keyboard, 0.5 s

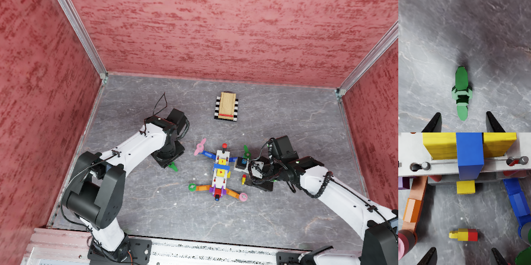R 186 766 227, -47 87 14, 25 -3 97, 51. L -103 776 294, -1 100 0, 75 0 66, 44. Camera 827, 1 88 47, 100 -1 0

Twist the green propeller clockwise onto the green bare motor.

R> a1 L> x1
